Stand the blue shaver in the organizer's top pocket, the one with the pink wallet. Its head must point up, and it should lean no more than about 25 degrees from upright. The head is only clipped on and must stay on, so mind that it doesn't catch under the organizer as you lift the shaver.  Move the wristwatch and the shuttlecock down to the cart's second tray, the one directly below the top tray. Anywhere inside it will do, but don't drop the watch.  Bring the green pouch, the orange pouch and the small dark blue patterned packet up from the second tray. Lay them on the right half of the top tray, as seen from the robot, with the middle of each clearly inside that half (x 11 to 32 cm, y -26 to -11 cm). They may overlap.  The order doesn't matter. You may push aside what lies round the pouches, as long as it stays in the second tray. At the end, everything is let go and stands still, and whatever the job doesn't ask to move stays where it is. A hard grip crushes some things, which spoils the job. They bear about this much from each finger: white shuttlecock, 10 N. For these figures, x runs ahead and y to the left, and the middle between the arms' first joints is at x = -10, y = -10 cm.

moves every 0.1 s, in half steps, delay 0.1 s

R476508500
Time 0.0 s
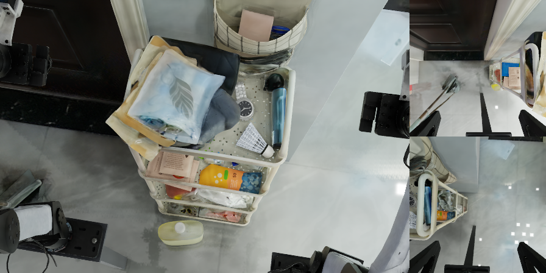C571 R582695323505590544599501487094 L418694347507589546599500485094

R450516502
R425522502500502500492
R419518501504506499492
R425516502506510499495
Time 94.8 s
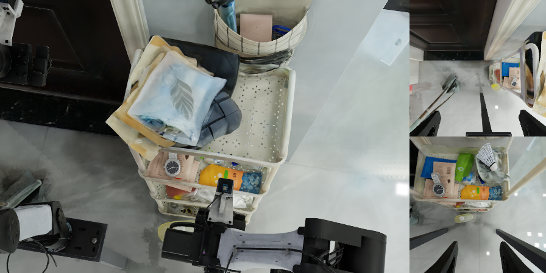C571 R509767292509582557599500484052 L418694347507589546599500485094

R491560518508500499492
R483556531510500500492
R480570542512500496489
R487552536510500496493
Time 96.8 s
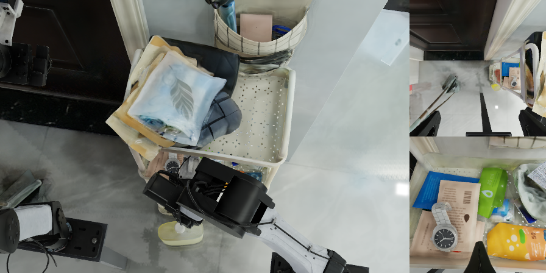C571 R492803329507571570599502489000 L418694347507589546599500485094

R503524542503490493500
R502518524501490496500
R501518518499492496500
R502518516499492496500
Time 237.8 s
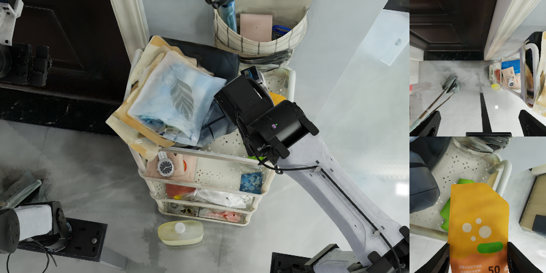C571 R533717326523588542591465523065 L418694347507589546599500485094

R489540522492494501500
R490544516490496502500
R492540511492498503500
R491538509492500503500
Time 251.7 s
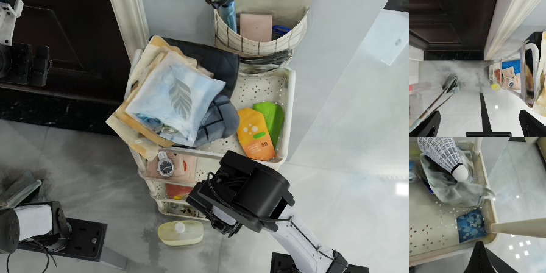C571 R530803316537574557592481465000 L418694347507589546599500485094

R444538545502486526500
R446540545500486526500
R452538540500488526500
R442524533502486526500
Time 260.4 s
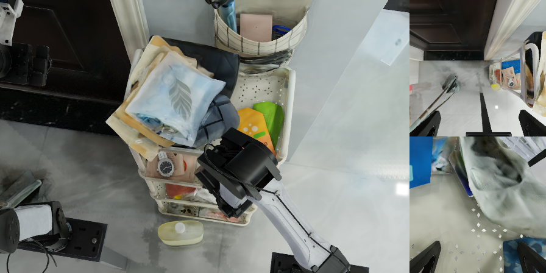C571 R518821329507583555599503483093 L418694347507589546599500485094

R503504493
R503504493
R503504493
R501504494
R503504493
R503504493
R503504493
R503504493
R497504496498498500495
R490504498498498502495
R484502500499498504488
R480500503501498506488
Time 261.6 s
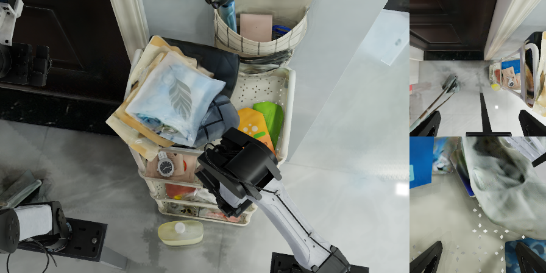C571 R517821329506584554599503484087 L418694347507589546599500485094

R480500503501498504488
R480500503501498504488
R481498505503500504488
R479498505505500503488
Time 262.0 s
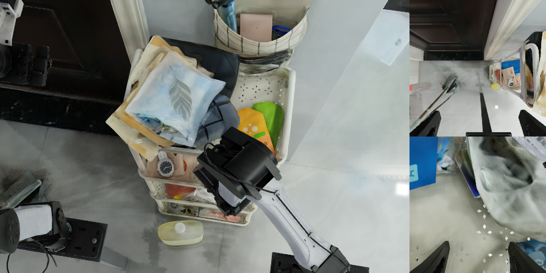C571 R516821330505584554599504485070 L418694347507589546599500485094

R479498507504500501488
R477496510506500501488
R476496512508500501488
R476496516510500500488
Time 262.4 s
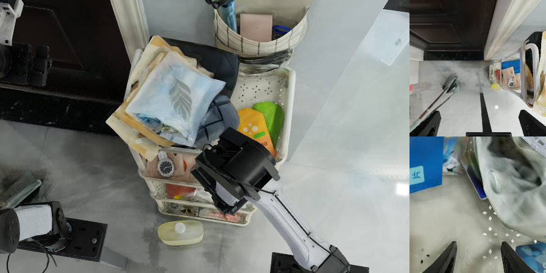C571 R514821331505584554599504485052 L418694347507589546599500485094

R475494518512500500488
R475494520514500500488
R471494523516500500488
R468494525518500499488
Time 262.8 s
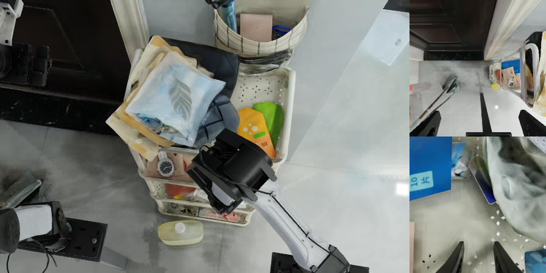C571 R512822333506582557599503485035 L418694347507589546599500485094

R464494526518500499488
R462494530518500501488
R463496532516502501488
R465496532516502501491
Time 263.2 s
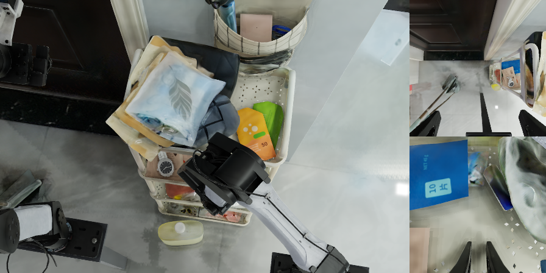C571 R507822335506578563599503486017 L418694347507589546599500485094

R466496530514502500495
R471496525512502500500
R477496520510502500500
R480496515508502501500
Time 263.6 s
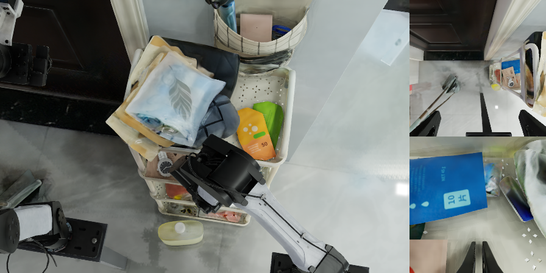C571 R503821339507574567599503486010 L418694347507589546599500485094

R485496510507502503500
R489496508505500503500
R497484507506502501505
R505470507506504499505
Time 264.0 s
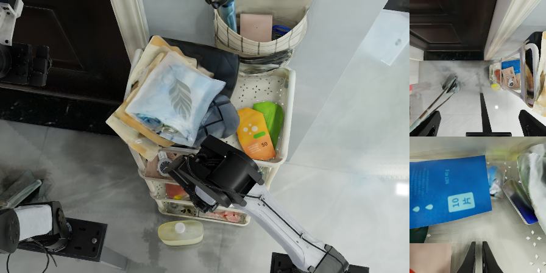C571 R502821340508573568599502486010 L418694347507589546599500485094

R510462502506502499523
R512454500506502499520
R507452503508500501533
R500452510510500502523
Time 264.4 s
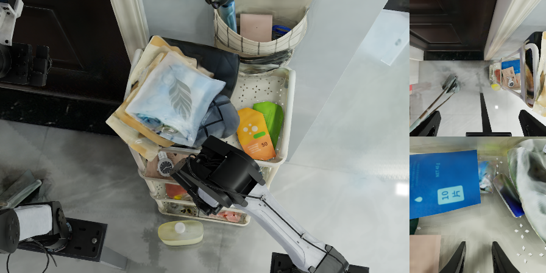C571 R505821337510574566599499486038 L418694347507589546599500485094

R497452517512500502513
R499452516514500502523
R497452517514498502523
R497450519516498501513
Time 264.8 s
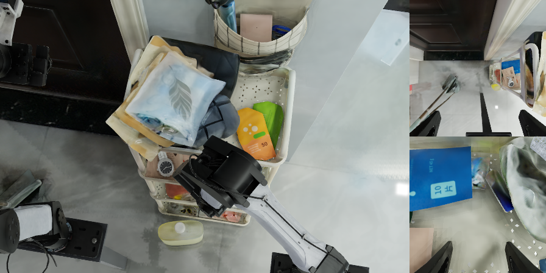C571 R508821335510575565599498486071 L418694347507589546599500485094

R487450520517498503500
R485452521514498502500
R483454521514498502500
R481456521512498502500
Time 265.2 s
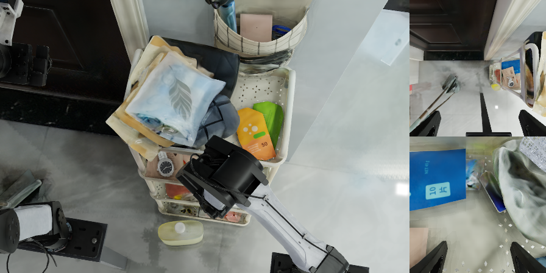C571 R509820335511574566599498486077 L418694347507589546599500485094

R483456521512498502500
R483456521512498502500
R481460521513498504500
R481470521513500504500
R487478518511502504500
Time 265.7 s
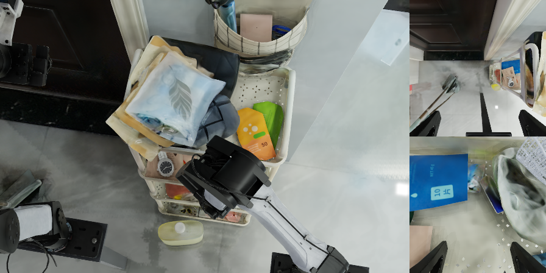C571 R509817335510574567599497489077 L418694347507589546599500485094

R493484517511504504500
R494486515509504505500
R494488513507504505500
R495492509505502503500
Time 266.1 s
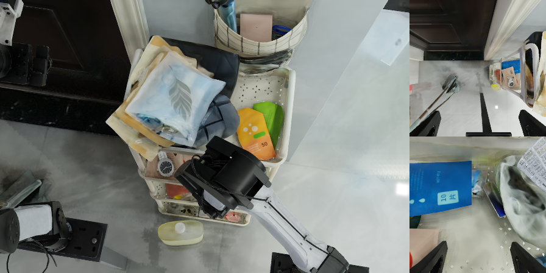C571 R508815336509572569599498488077 L418694347507589546599500485094

R497496507
R499500504
hold
hold
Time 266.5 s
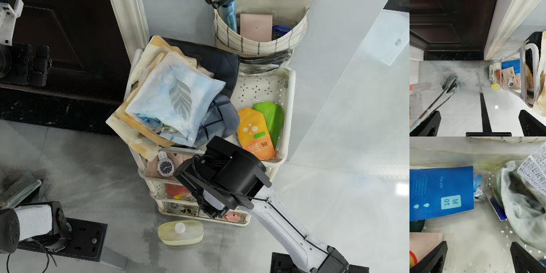C571 R507814337509571570599499488077 L418694347507589546599500485094

hold
R504502497
R502502498
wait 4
R503486477
R504468459500502500500
R504450437500504500500
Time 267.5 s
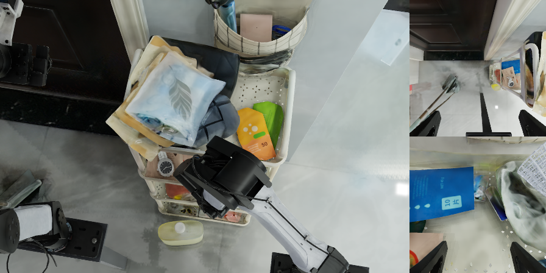C571 R507814336509571570599500488077 L418694347507589546599500485094

R499440429
R504450437502506498500
R518456434499506496500
R529462429495506495500
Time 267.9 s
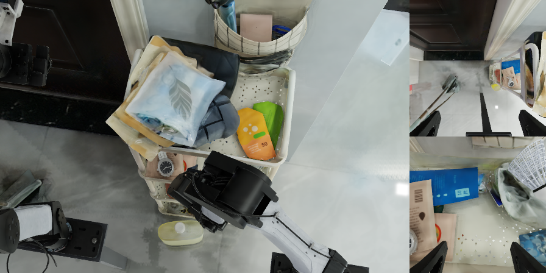C571 R504804327506570571599502489077 L418694347507589546599500485094

R535462424493506493500
R534462422491502493500
R538466419487500494500
R547470414485498492500
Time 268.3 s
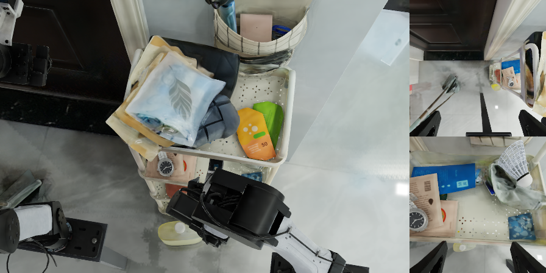C571 R506796316506571570599503489077 L418694347507589546599500485094

R540486435487500492500
R539480437485498494500
R540472435481498493500
R545458424479494493500
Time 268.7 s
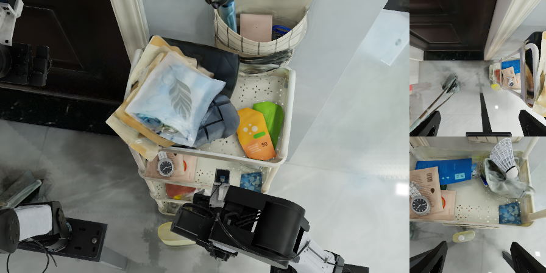C571 R509790307504574568599503490077 L418694347507589546599500485094

R535472442483496493500
R543470453482498491500
R551462462484500486500
R552442459484498486500
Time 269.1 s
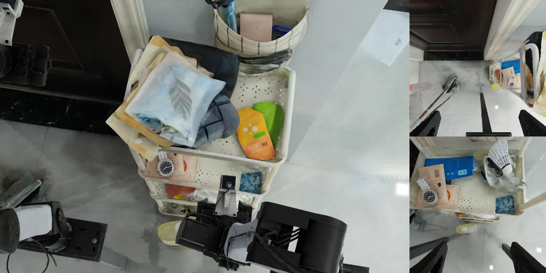C571 R511781301500576564600506492077 L418694347507589546599500485094

R541458467486498486500
R546460473485498482500
R549458478485498480500
R542434483488498486500
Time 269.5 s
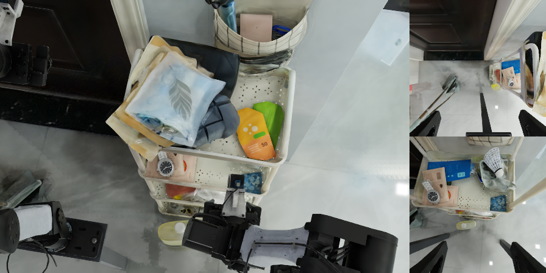C571 R515771298500578562600506492077 L418694347507589546599500485094

R528448487490498489500
R535450489490498485500 L515500494500502500500
R540450486487498480500 L529500489502504500500
R541432488487496482500 L540500484
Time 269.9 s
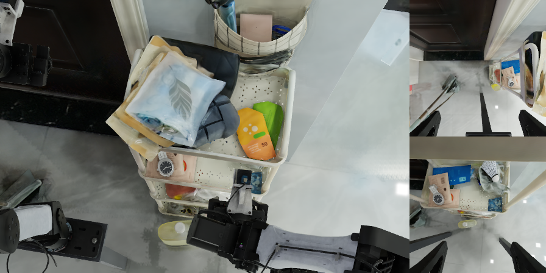C571 R517760297499579562599507492077 L419694346508589546599500484094

R531444489490496485500 L528500485502502500500
R535446489490496485500 L538498482504500499500
R540446486487496482500 L549500478504502499500
R539430488487496484500 L569500473504504499500
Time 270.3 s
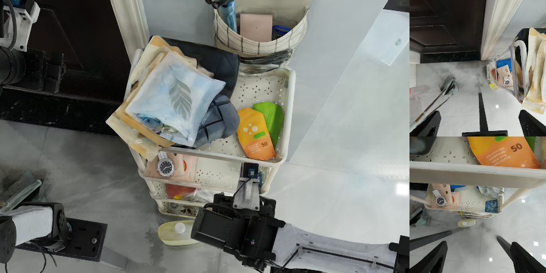C571 R519749297500579561599507492077 L426694344511588546598499479094

R529446489488496488500 L546496481
R533448489488496486500 L544498483504496499500
R539448488487496484500 L548500482504496499500
R539428490488496486500 L565502478504502499500
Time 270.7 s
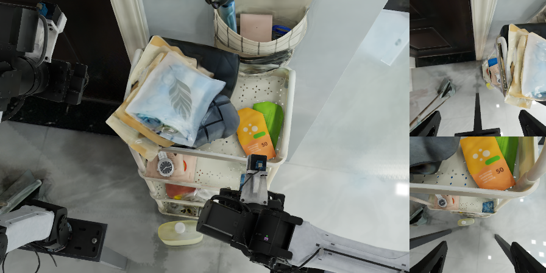C571 R522738298500580560600506492077 L437694339514588545596499472094

R531444489490496489500 L542498485506498499500
R543450489488496488500 L541498488506494499500
R555454489486496486500 L546500485508494499500
R562440494486498488500 L565502478508500499500
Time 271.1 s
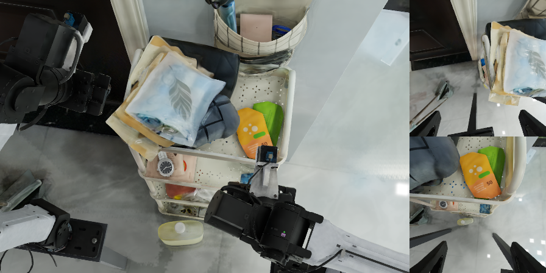C571 R526727298501581559599505491077 L447694335517588545594499467094

R543454493489496492500 L543502487506496499500
R549462492486494490505 L541500492506492497500
R560470495484494488505 L547504493506492497500
R573460499484496490500 L568508483506498497500
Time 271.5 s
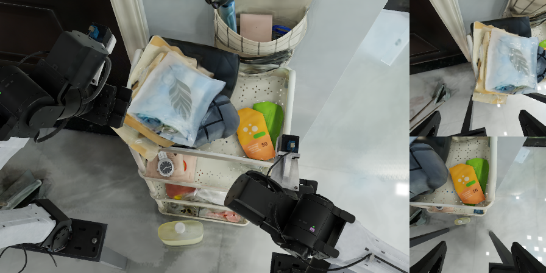C571 R534718299503582557599504488080 L456694331520587546593498463094

R550468494487492494500 L549506492506496499500
R550476494487488494500 L548506495506494497500
R556482497485486492500 L553508492506494497500
R572476505485490494500 L569510485506498497500
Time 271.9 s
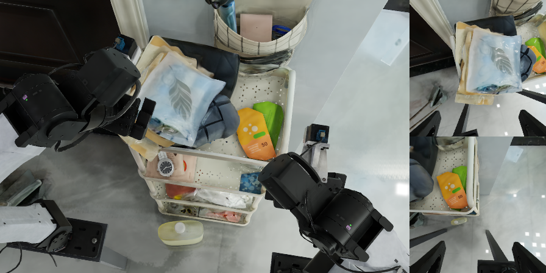C571 R545712301506583555599503484082 L466696327522586545591497460094

R543480501487486496500 L551508492506498497500
R535478501488480500508 L550506494508496497500
R537480504486478500508 L555504491507496495500
R558474511486486502505 L570508483507498495500
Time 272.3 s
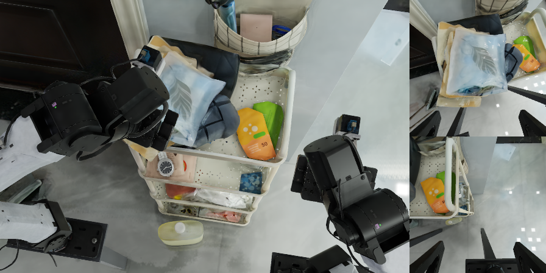C571 R557707302509585552598501480087 L476698323525586545590497456094

R532482509488480502500 L555508491505498495500
R526482512488476504500 L556502493507496493500
R530482513488474504500 L561500490509498491500
R553472518491484505500 L576504484509500491500
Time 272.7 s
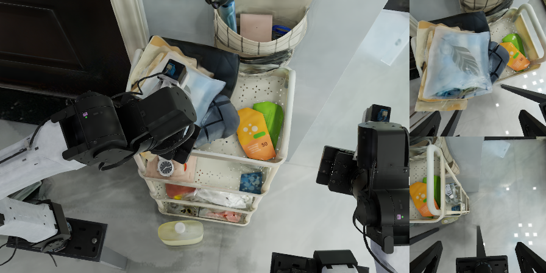C571 R567703303511587549597500478089 L485701318527586544588496453094

R529480516495480505500 L559502491507498493500
R508488513495476507505 L554500496507496493500
R496494511495476507505 L548494497509496491500
R501488508497484507500 L551496492509498491500
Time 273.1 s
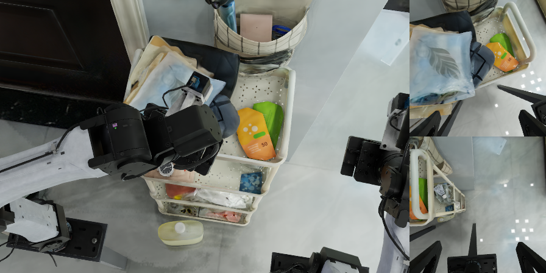C571 R576701305512589545598498478092 L495703315530585544587495451094

R504488510499488506500 L549498492507498493500
R500494510499488508500 L542498497507498495500
R495496509499490508500 L529494504507496495500
R491498507499490508500 L523494503507496495500
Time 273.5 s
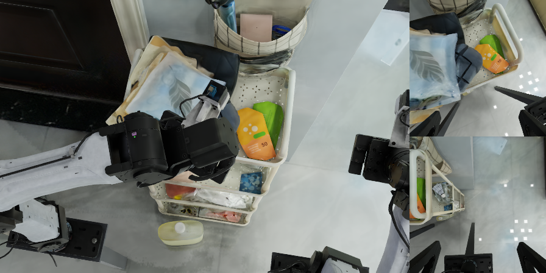C571 R579699306511589544598498480093 L501704312533584544586493449094

R487498508501490508500 L521492503505496495500
R487498508501492508500 L523494503505496495500
R487498508501492508500 L523496503506498497500
R489498508501494506500 L523498503506498497500
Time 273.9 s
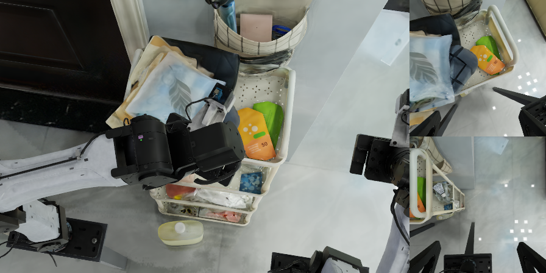C571 R578699306510589544598498482093 L504705311534583544585492449094

R491498505501494506500 L523496503506498497500
R494500503 L517494503506496497500
R496500501 L513492506506496497500
L507492507506496497500
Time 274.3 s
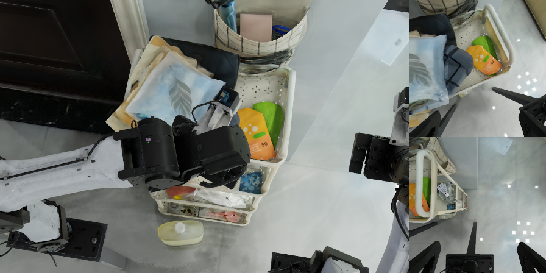C571 R577699307506589545599501484093 L506705310535583543585492448094

L505492509506496497500
L505494507506496499500
L505494507506496499500
L505494507506496499500
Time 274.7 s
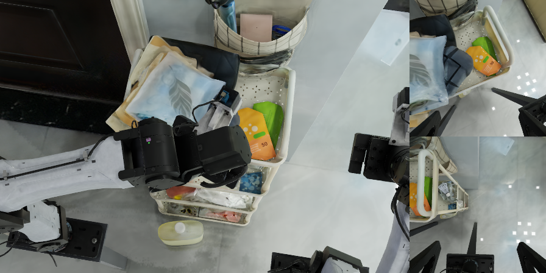C571 R577699307506589545599501485093 L507705310535583544585492448094

L503496506
hold
hold
hold
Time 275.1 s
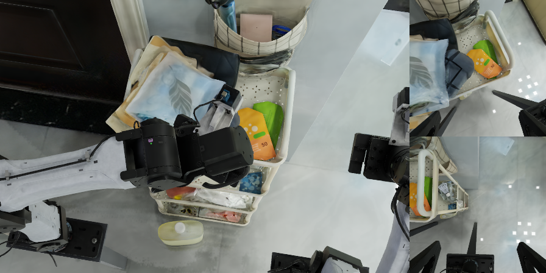C571 R577699307506589545599501485093 L507704311534582546586493449094

hold
hold
L505524481498508500494
L511544464498516500494
L512568448496522501488
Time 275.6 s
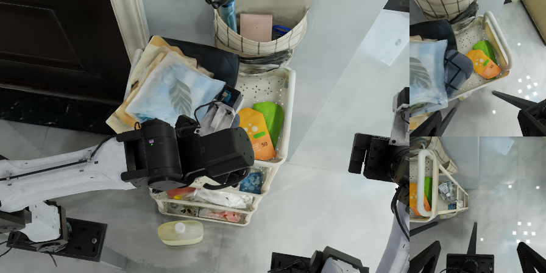C571 R577699307506589545599501485093 L508706310535582546585493448090

L511568442496524499488
L515558441497526492488
L515534455496522490488
L514538459496520490488
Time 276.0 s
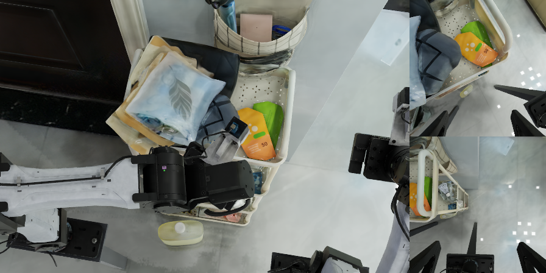C571 R577699307506589545599501485093 L509719302536583542580495440073

L516548461495520491488
L511566454495522495488
L510550462495518495488
L511552470495516493488
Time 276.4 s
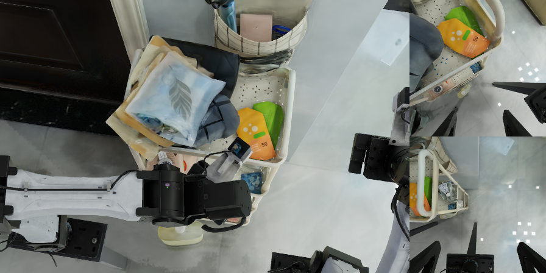C571 R577699307506589545599501485093 L510728296540583539575495434054

L514558474497514492488
L508578472495514495488
L508560474495514495489
L511564482497510494488
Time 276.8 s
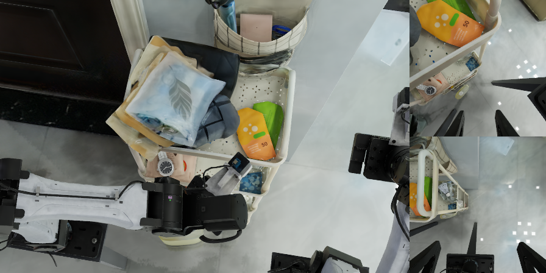C571 R577699307506589545599501485093 L511738293543583536572493431036

L512572486497510496491
L508592487498508498495
L504576489498508500500
L506570489498508498492
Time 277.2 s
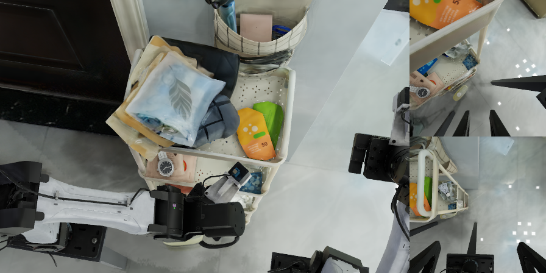C571 R577699307506589545599501485093 L511750292543583536571493430025

L508570489497508494494
L504588489497508496500
L500574490498506498500
L505570491500506498494
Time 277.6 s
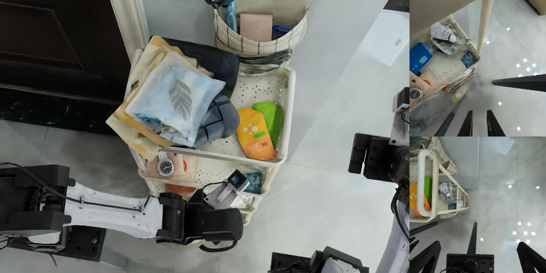C571 R577699307506589545599501485093 L511762292544583535570493429018

L511568490499506494494
L505586491499506496494
L497572494500506498500
L502568498499504496495
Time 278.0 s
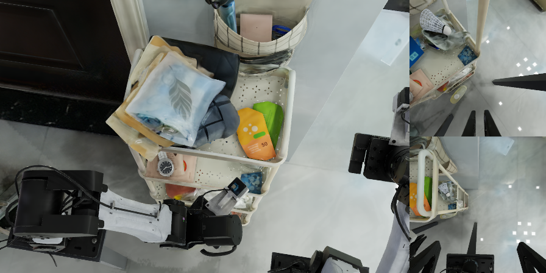C571 R577699307506589545599501485093 L511774291544583535570493429011

L510564498499504492500
L508582501499502494500
L498566502
L505558517501498494500
